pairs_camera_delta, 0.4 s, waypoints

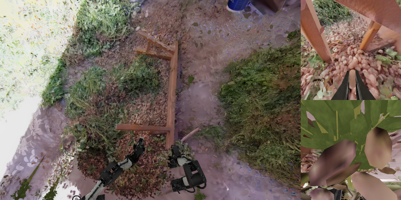R 143 531 1344, -42 46 78, 15 88 -44, 30. L -77 368 1425, 23 -56 79, 96 26 -10, 13. Camera 1520, 0 -45 -89

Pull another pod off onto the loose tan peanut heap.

R: position x=+0 y=+0 z=+0 rotation rx=+0.0 ry=+0.1 rz=+0.0 grip=-30 | L: position x=+9 y=-8 z=+24 rotation rx=+1.2 ry=+2.3 rz=+1.4 grip=-3
